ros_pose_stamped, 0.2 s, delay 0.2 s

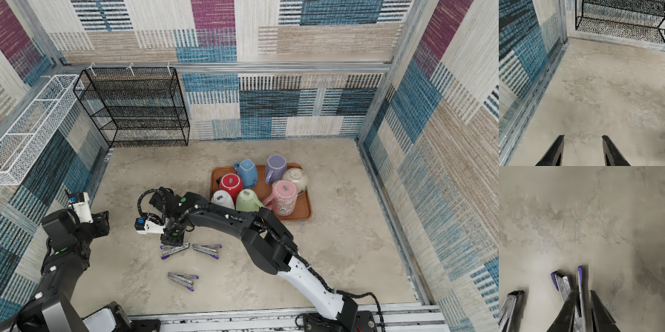R 257 213 54, -3 49 -87, 100 1 -3, 15. L 316 420 127, 84 11 -53, 17 -98 7, 40. Camera -123 -58 883, 64 -1 -77, -3 -100 -2
right_pose: {position: {x: 0.2570, y: 0.2129, z: 0.0536}, orientation: {x: -0.683, y: -0.684, z: -0.168, w: 0.191}}
right_gripper: {position: 0.0155}
left_pose: {position: {x: 0.3159, y: 0.4200, z: 0.1274}, orientation: {x: -0.871, y: -0.092, z: -0.483, w: 0.013}}
left_gripper: {position: 0.0402}

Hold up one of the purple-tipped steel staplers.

right_pose: {position: {x: 0.2553, y: 0.2170, z: 0.0534}, orientation: {x: -0.657, y: -0.714, z: -0.169, w: 0.171}}
right_gripper: {position: 0.0160}
left_pose: {position: {x: 0.3159, y: 0.4205, z: 0.1273}, orientation: {x: -0.871, y: -0.092, z: -0.482, w: 0.014}}
left_gripper: {position: 0.0397}
